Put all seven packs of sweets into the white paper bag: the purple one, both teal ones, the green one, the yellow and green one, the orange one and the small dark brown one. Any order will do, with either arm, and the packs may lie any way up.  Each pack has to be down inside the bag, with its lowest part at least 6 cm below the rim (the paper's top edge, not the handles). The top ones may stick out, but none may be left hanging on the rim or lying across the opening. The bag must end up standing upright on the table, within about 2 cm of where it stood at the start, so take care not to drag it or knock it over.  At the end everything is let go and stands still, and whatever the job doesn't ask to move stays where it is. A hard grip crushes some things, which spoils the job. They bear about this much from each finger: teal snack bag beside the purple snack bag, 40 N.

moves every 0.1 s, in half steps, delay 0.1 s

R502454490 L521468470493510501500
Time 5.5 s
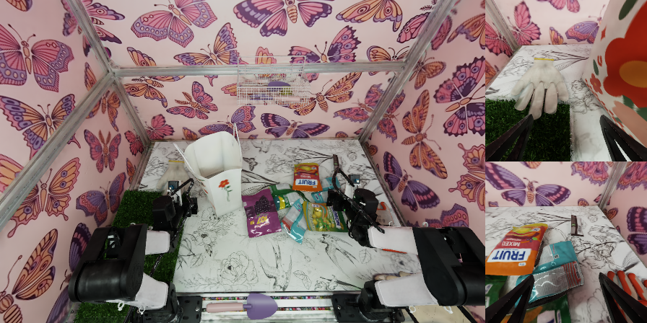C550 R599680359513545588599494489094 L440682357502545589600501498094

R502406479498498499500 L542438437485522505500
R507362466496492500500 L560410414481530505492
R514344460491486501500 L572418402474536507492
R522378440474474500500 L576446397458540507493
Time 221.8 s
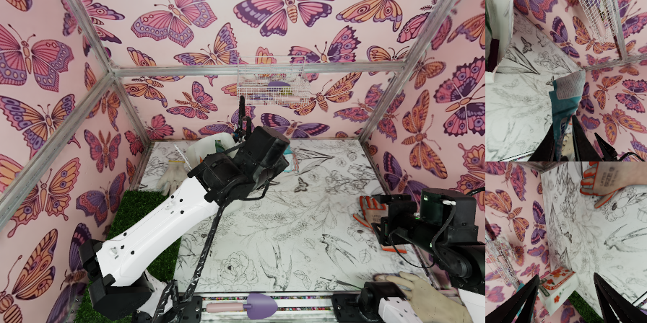C550 R591633315495570571506571430078 L521607340541559569568429520018

L377460479500472537500
L385472482498474536500
L414488489499480530500
L412492499498478532500
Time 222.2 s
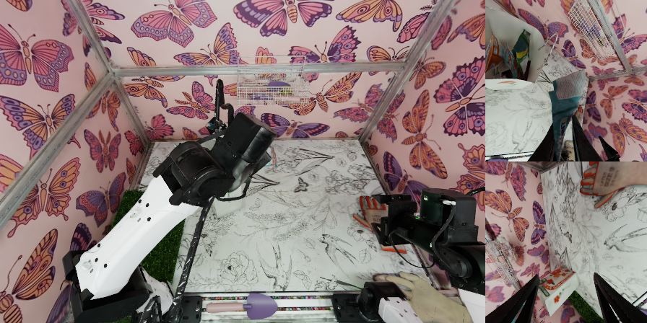C550 R591633315495570571506571430079 L505596336526561575574437526018

L405496511497476533500
L394492518497472535500
L398514534495470539500
L406538546489472543500
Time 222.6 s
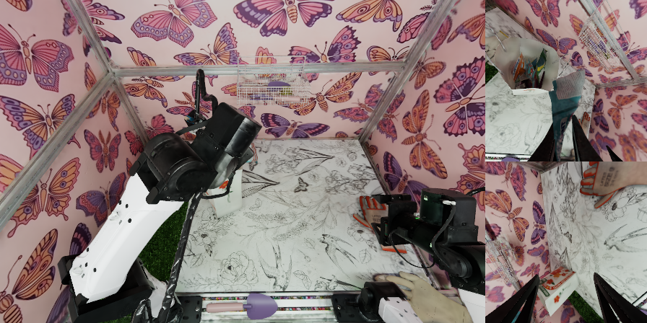C550 R591633315495570571506571430079 L492592337513563577576444533017

L419552552487474544500
L435566554483476543500
L445576551482478540500
L448582548480480539500
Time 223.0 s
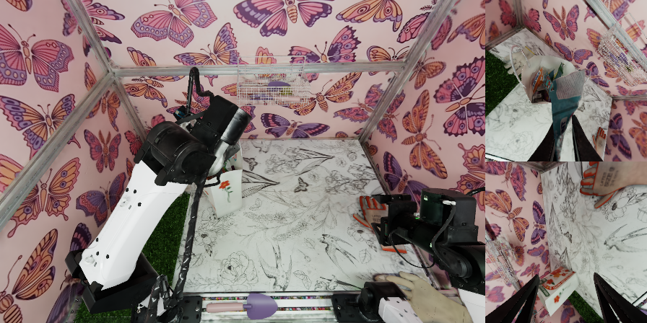C550 R591633315495570571506571430079 L483598344496567574579456543017

L454592546478480539500
L461592545480480535500
L467586539483482532500
L471580536486484529500
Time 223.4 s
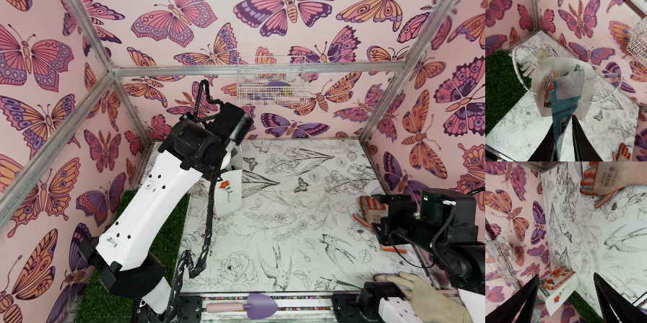C550 R591633315495570571506571430079 L478610349482573565580473553017

L472572532487484527500
L472564527490484524500
L476554523491486522500
L475548518492488520500
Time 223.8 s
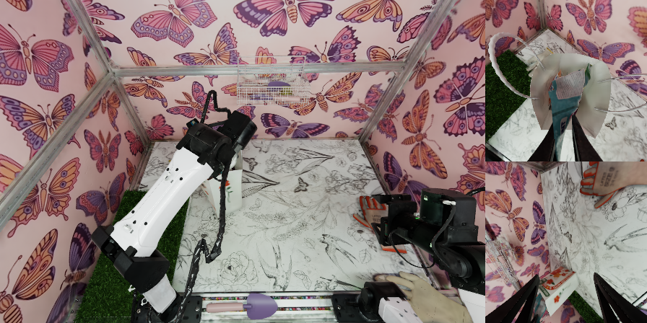C550 R591633315495570571506571430079 L477620353474575560580482557017

L474540517493488519500
L472540517493486519500
L474542516493488519500
L476540512493488519500
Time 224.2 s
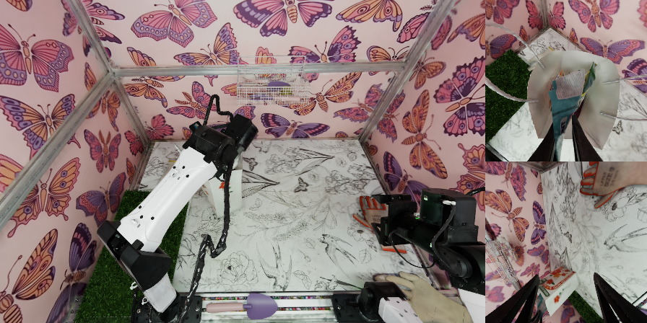C550 R591633315495570571506571430079 L477624354470576558580486559017

L474538511493488519500
L474534511493488519500
L474536511493488519500
L475532509493488517500
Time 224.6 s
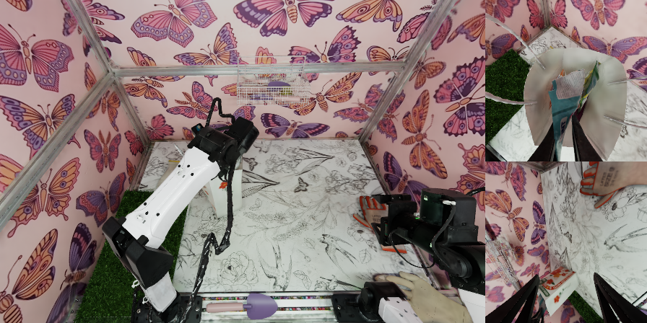C550 R591633315495570571506571430079 L476627355468576557579488560017

L474526507493488517500
L474520505496490516524
L474520505496490516524
L475518503494490515515
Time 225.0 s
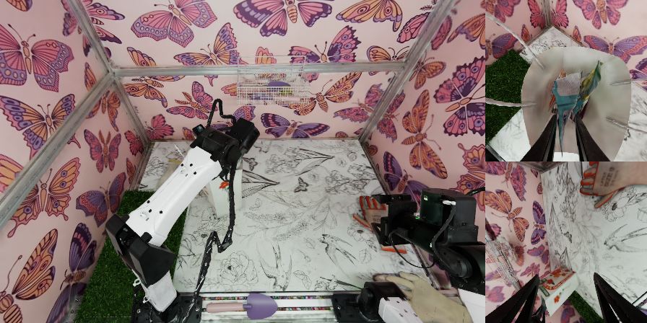C550 R591633315495570571506571430079 L476628356467576556579489561033

L474520500492492514500
L475522499492492514500
L475522499492492514500
L475522499491492516500
